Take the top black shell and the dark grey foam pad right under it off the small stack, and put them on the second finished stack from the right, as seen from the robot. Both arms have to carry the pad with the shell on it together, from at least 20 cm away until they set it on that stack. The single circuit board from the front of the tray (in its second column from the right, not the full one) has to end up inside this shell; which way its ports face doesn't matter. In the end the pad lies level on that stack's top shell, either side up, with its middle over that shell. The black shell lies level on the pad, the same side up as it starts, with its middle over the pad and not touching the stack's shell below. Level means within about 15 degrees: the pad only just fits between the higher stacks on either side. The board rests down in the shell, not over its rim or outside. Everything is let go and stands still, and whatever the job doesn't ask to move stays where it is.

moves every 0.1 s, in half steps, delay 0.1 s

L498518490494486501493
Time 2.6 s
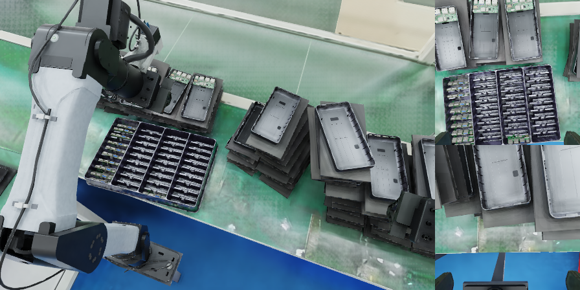C561 R583617281514588545593503463093 L460616346518591538593497462092

L496536480489470500493
L492544471485458500490
L489538470489450500493
L487534469492446501490
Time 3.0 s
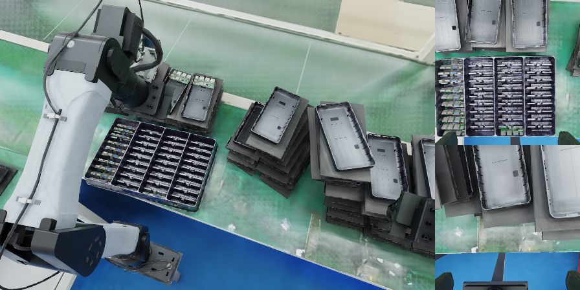C561 R583617281514588545593503463093 L461623343514594530596495474081

L487536469490444502493
L485536469490444502490
L484538468489444500492
L485540465489442500489
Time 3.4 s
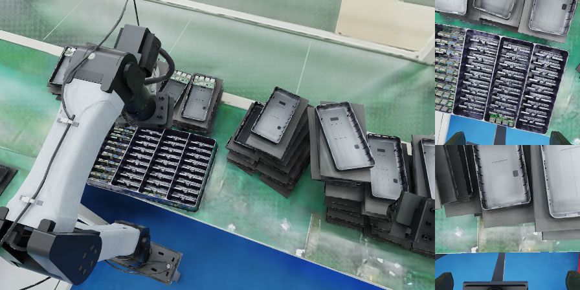C561 R583617281514588545593503463093 L460632337504597523600495502066

L485538465490444502493
L488538466490444502490
L489540468490444502493
L489540468488444503490
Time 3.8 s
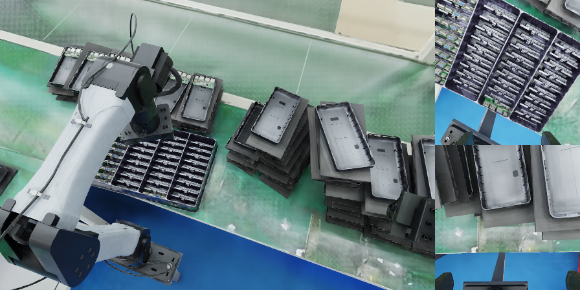C561 R583617281514588545593503463093 L459639331498599515597498525054

L489542468488444503493
L489546470486444504490
L491550469484446504493
L493550468484446503490
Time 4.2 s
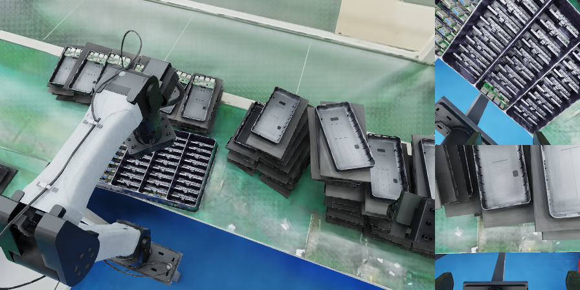C561 R583617281514588545593503463093 L458648325494600504585503552040

L493548468484446503492
L495548467486446502489
L499550466483446501493
L499550468485446500490
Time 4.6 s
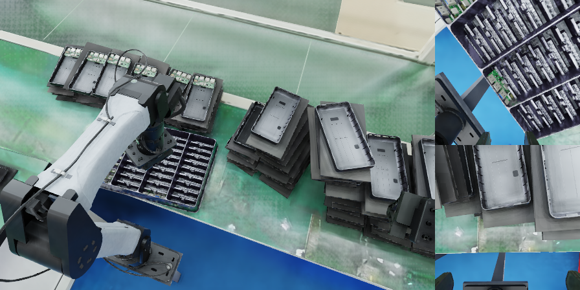C561 R583617281514588545593503463093 L458655320492599494572510568028

L499552472485446500493
L499554477487448499493
L500556478487450499500
L498554481488456498500
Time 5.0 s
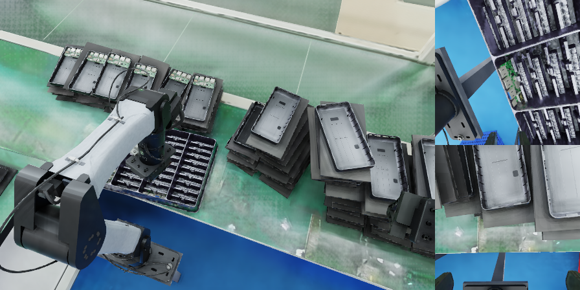C561 R583617281514588545593503463093 L458665314494598481551520584017

L500548485491462499500
L500540489493468499500
L502526495495476498500
L501522497496480500500
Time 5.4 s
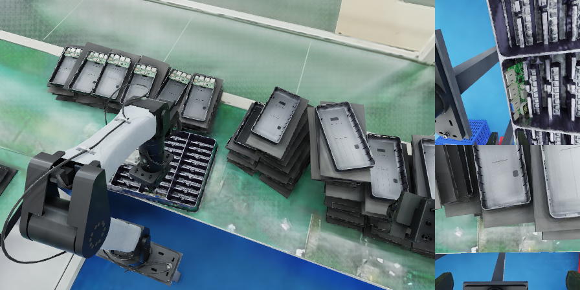C561 R583617281514588545593503463093 L458672312496597476538524589016

L501520497497482499500
L498522496496484500500
L499520498496484500500
L499520498497486499500
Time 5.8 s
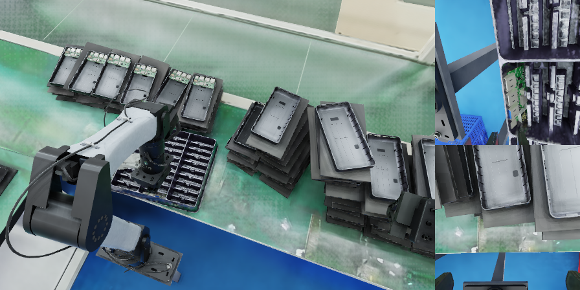C561 R583617281514588545593503463093 L458674312497597474534525591016

L499520498497486499500
L500518496497486499500
L500512500497488499500
L500506500497492499500
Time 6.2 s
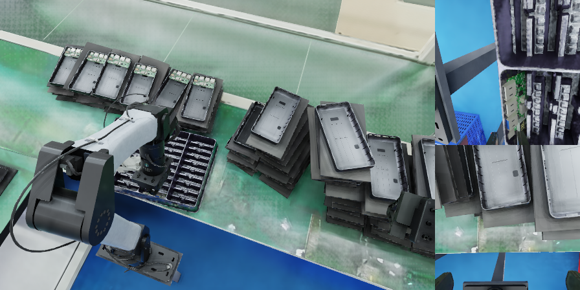C561 R583617281514588545593503463093 L458677312498596473529526592016

L501504502499494498500
L501502502499494498500
L501502502501494497500
hold
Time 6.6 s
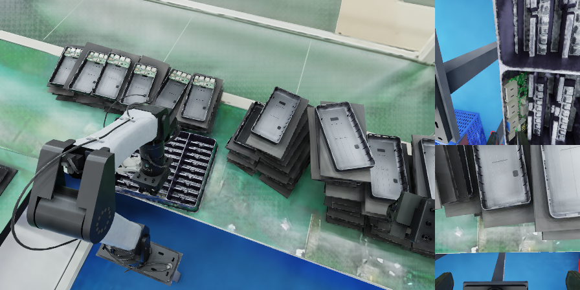C561 R583617281514588545593503463093 L457678312498596472529527592016

hold
hold
hold
hold
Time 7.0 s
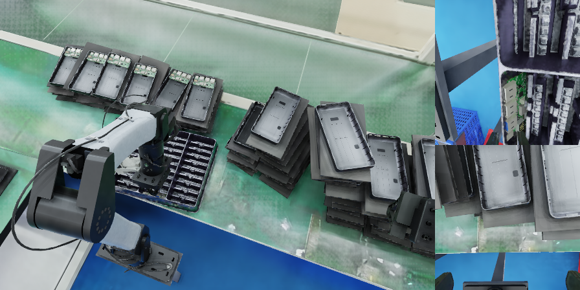C561 R583617281514588545593503463093 L458678312500596473527526593016

hold
L496506502500498500500
L493510503500496500500
L490514502498494501500
L491514499498494501500
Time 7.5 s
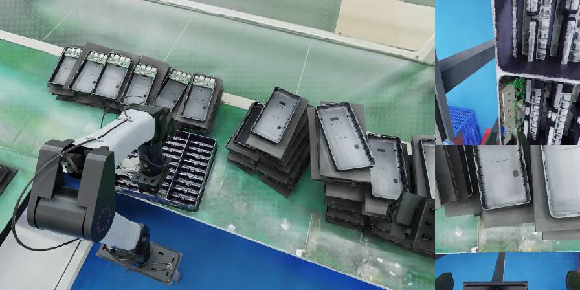C561 R583617281514588545593503463093 L457679312501596473525526593016

L493508499
L497504499
hold
hold
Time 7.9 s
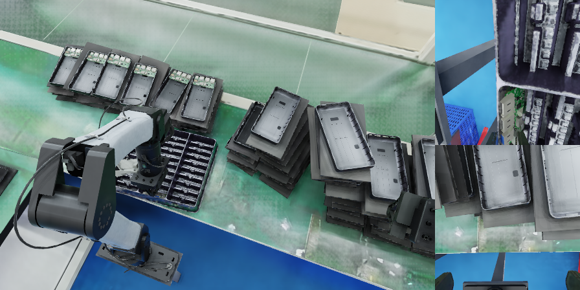C561 R583617281514588545593503463093 L456680312501596473523526594016

hold
L500504500
L500506500
L499506498
L499504498
L500504500
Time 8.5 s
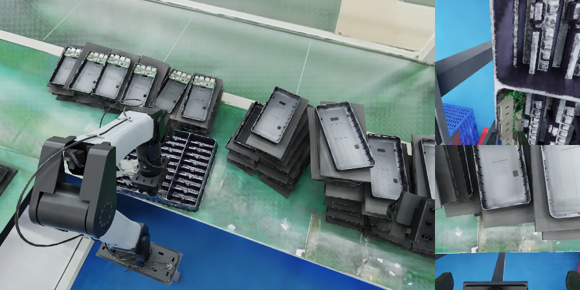C561 R583617281514588545593503463093 L456681312501596473523526594016

L501504502
L502504504
L502502504
L502502506
L501502508
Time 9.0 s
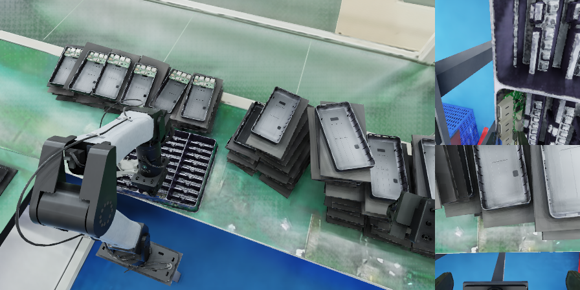C561 R583617281514588545593503463093 L456681312501596473523527594016

L503502512
L504502514
L504502514
L504500516
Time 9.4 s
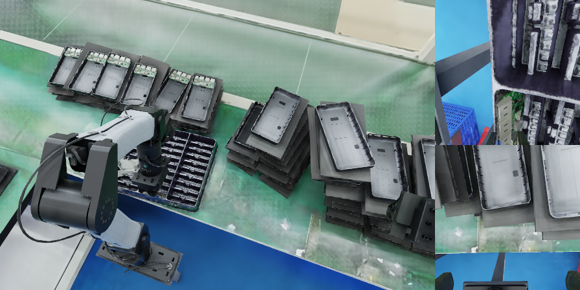C561 R583617281514588545593503463093 L456681313501596471522528593016

L504498516
L506498519
L505498522
L506496524
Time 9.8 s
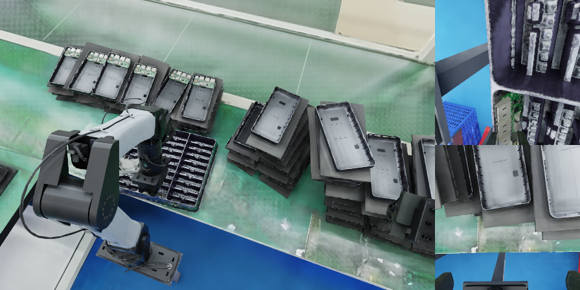C561 R583617281514588545593503463093 L456681313501595470522529593016

L506496525
L506496525506500499500
L506496525506500499500
L506496525508500499500
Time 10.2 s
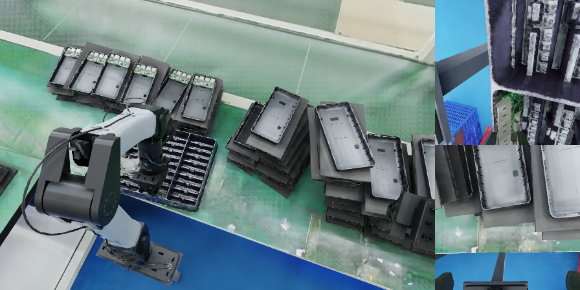C561 R583617281514588545593503463093 L456681313500595469522531593016

L506496525508500499500
L506496525508502499500
L506496525508502499500
L507496521506502499500
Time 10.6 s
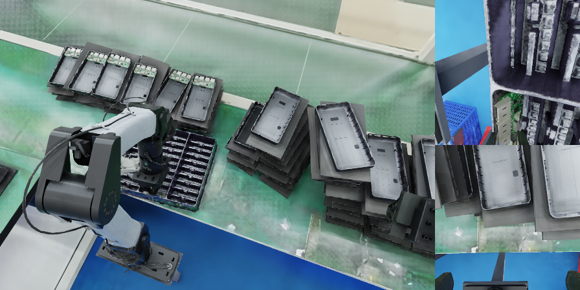C561 R583617281514588545593503463093 L456681314501595469522530593016

L504498516
L503500507
hold
L499502494
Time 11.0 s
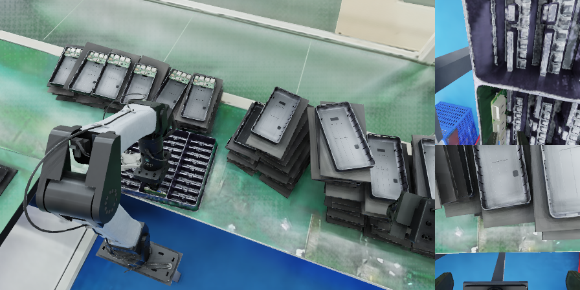C561 R583617281514588545593503463093 L457681317501596473522526594016

L499502494
L499500494
L499500494
L499500494
L499502494
L500502496
L500502496
L500502496
L500498496
L500494496
L499492498504500498500
L499486498509500496500
L499484494521500493500
L498484490531500491500
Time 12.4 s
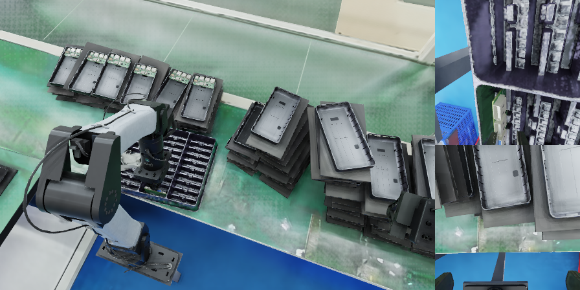C561 R583617281514588545593503463093 L457681317501597475522524594016

L496488484533500490500
L495494483529500492500
L496498484523500492500
L496500486519500494500
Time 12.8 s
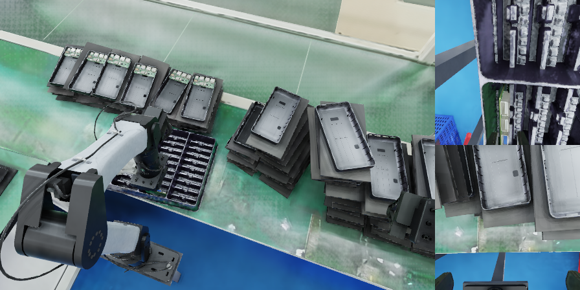C561 R583617281514588545593503463093 L457680315505600492523507597016

L496500491511500495500
L496500491506500498500
L497498493
L495498493
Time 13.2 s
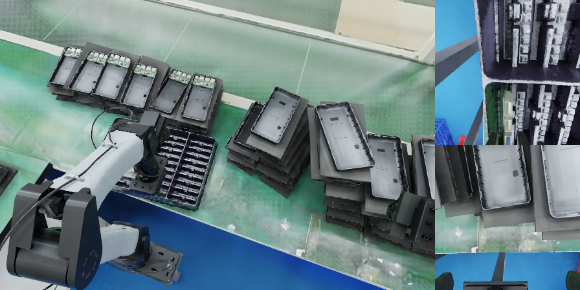C561 R583617281514588545593503463093 L457680314506600497523501597016

L496498495
L496498495
L496498495
L497498497
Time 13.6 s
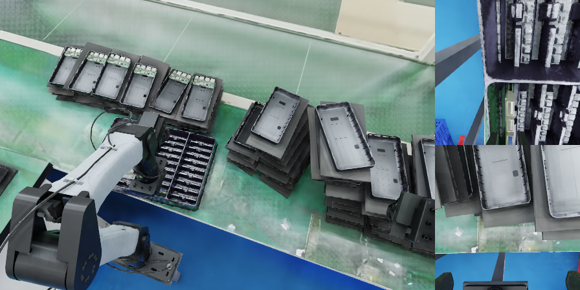C561 R583617281514588545593503463093 L457680314507600498523500597016

hold
hold
hold
hold
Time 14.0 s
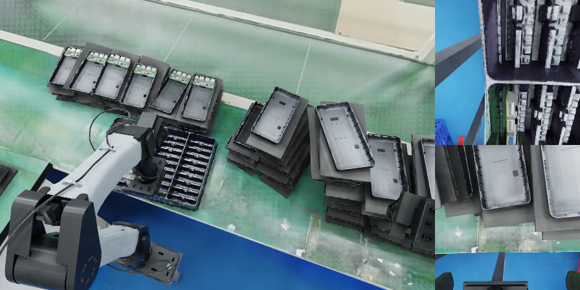C561 R583617281514588545593503463093 L456680314507600499523499597016

L501502502
L502504504
L502506504
L502506504
L502506504
L501508502
L501510502
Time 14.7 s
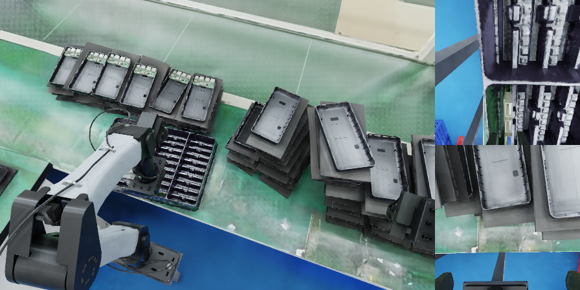C561 R583617281514588545593503463093 L456680314507600500523499597016

L500510500
L500508500
L500508500
L500508500
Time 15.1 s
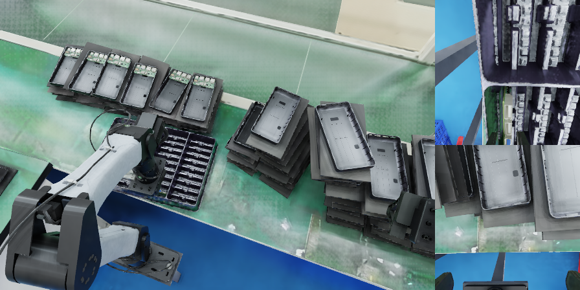C561 R583617281514588545593503463093 L457681314507600500523498597016

L500510500
L500508500
L500504500
hold
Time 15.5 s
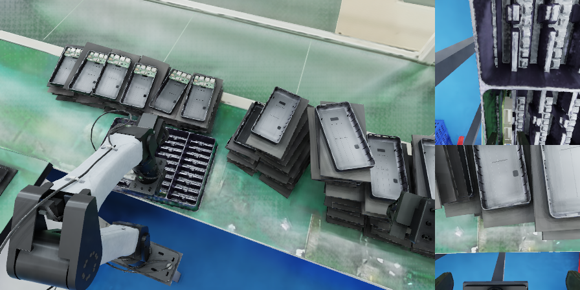C561 R583617281514588545593503463093 L456682314507600499523499597016

hold
L500504500
L500506500
L499508498
L499508498
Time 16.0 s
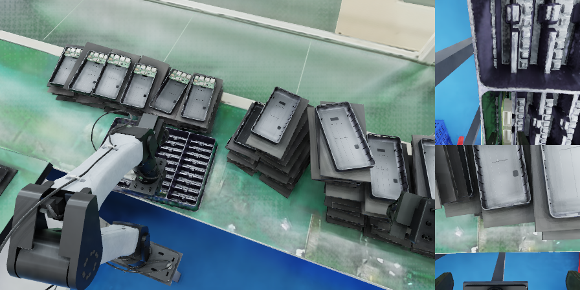C561 R583617281514588545593503463093 L457682314507600499523500597016

L500504500
hold
L500500500500500500483
L500500500500500500483
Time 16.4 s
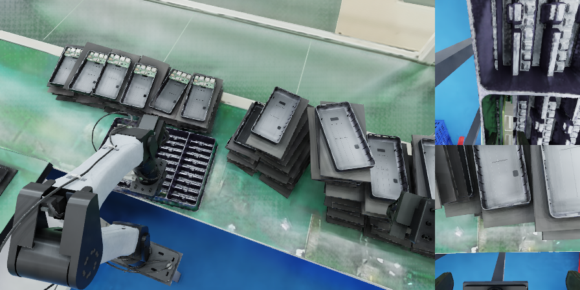C561 R583617281514588545593503463093 L456683314507600498523500597006

L500500500500500500495
L501500502500500500495
L501500502500500500495
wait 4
L500488500
L500476500
L502456506504502498495
L505436513506504498495
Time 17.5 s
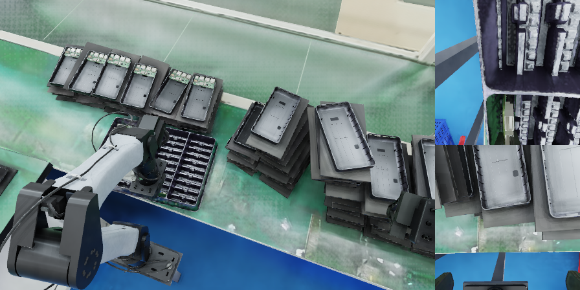C561 R583617281514588545593503463093 L456682313507600496523502597006

L514426527512510493495
L520426531514514492495
L527430532514522487495
L534432533513530486495
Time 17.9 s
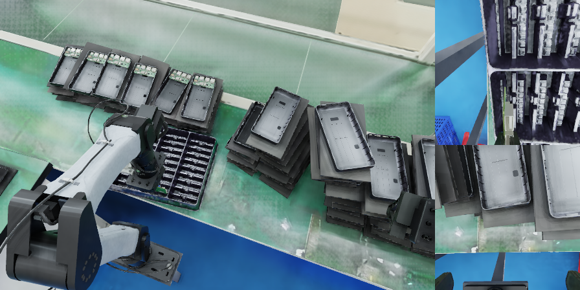C561 R583617281514588545593503463093 L457674315509600497526501597006

L542436538516538480495
L549442540515546479495
L555450537512550477495
L557452537512554477495
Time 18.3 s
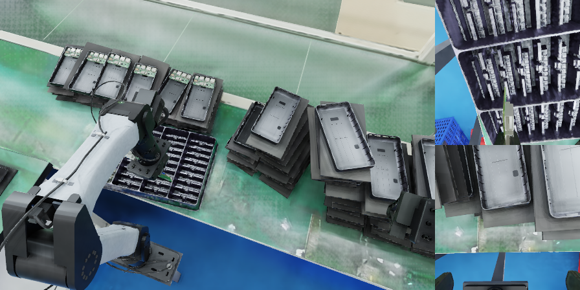C561 R583617281514588545593503463093 L462666321517599501541492591006

L559452536512554477495
L559450536514556477495
L561450535513556475495
L561448535513556475495
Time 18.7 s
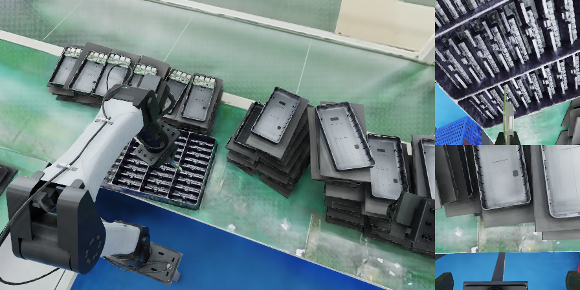C561 R583617281514588545593503463093 L468661328528596501560482578006

L561448535513556475495
L562448534515556474495
L562448534515556474495
L563446532515556474495
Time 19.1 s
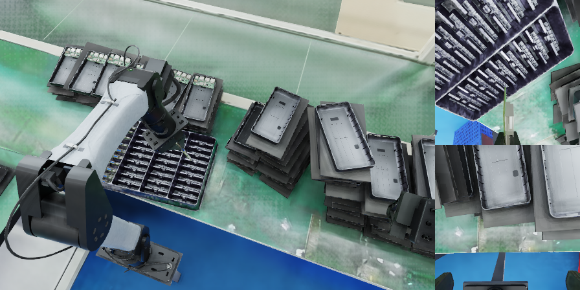C561 R583617281514588545593503463093 L476656336539592496576470557006

L563446532515556474495
L566448533516556471495
L569454534516556471495
L574458532516556471495
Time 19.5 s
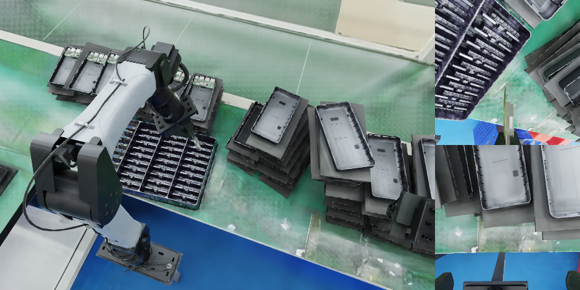C561 R583617281514588545593503463093 L483651343548587490584458536006

L583464532516556471495
L588466532516556471495
L592474533514554472495
L594480532514554472495
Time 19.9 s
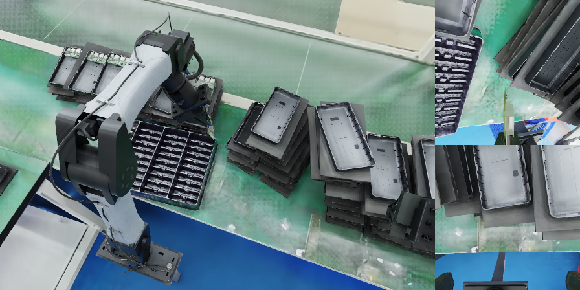C561 R583617281514588545593503463093 L495650351554582481584447511006

L573482519512540477495
L570482516512538477495
L568478517513536479495
L571480518511534480495
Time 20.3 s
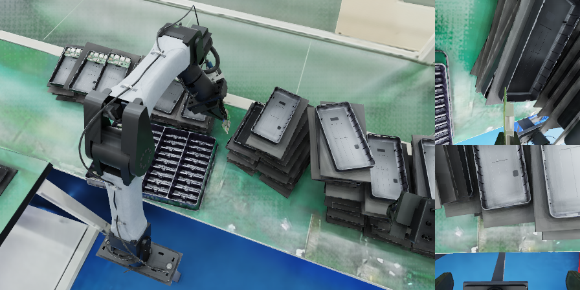C561 R583617281514588545593503463093 L504651357556578474580440493006

L553484506508526483495
L547482504506522484495
L544480505507520486495
L546480506507520486495
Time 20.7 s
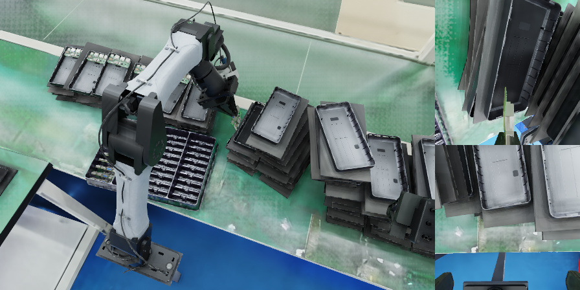C561 R583617281514588545593503463093 L510651360557576470576437484006

L541484500505520487495
L537482500505518487495
L534482499503516488495
L534482499504514490495
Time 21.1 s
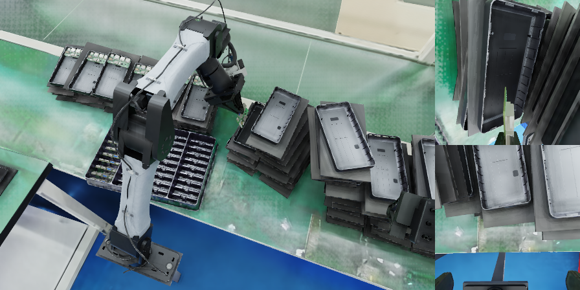C561 R583617281514588545593503463093 L514652362557575467573435478006

L534482499504514490495
L532482497504514490495
L526482495504510490495
L521482493503508492495
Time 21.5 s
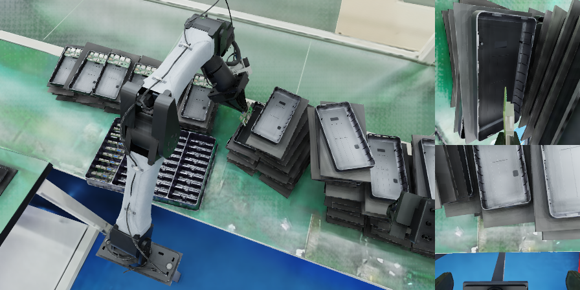C561 R583617281514588545593503463093 L516652363557574465571434475006

L519482490501506493495
L519482490501506493495
L519482490501506493495
L518482490501506493495
L514484492502504495495
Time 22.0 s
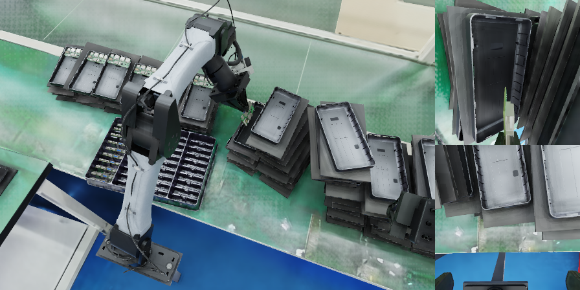C561 R583617281514588545593503463093 L517651363558574465569433473006

L509492496
L504494498
L502496499
hold
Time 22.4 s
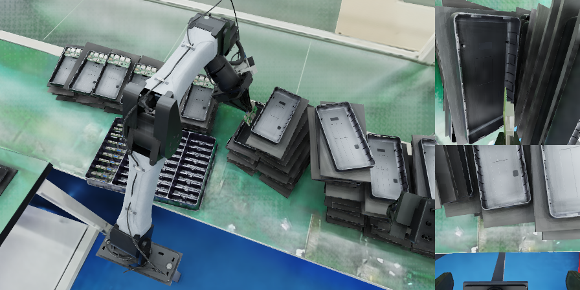C561 R583617281514588545593503463093 L519650362559573464568432472006

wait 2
L506516493
L513536486
L507532482
L505522476496496502495
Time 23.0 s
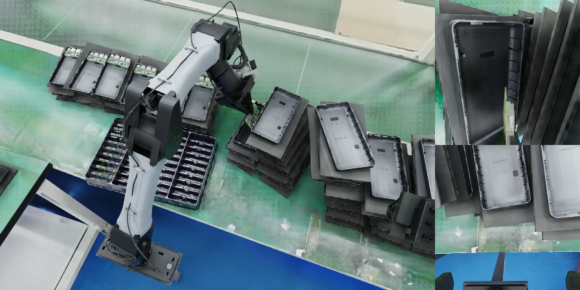C561 R583617281514588545593503463093 L521657361558573463567432472006

L506512482
L503510481498494501495
L503508481498494501495
L502506484
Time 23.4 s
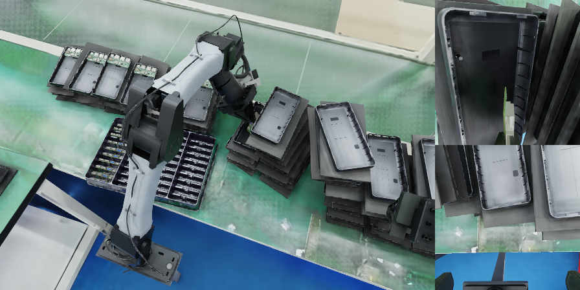C561 R583617281514588545593503463093 L523661360558573463567432472006

L502502484
L500500485
L499496487
L500496489
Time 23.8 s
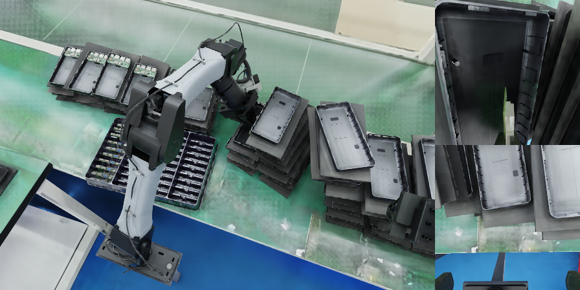C561 R583617281514588545593503463093 L524664358559573464568432472006

L502500488
L501502487
L499502487
L496502486
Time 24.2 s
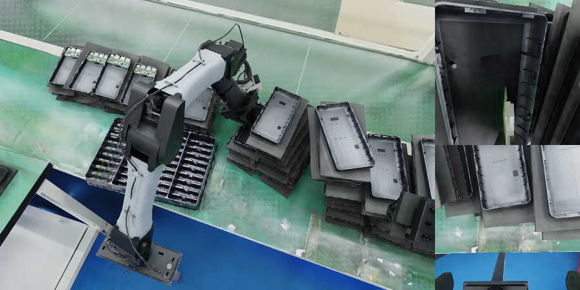C561 R583617281514588545593503463093 L524664358559572465567431472006

L497502488
L497502488
L496502486
L497502488
L497502488
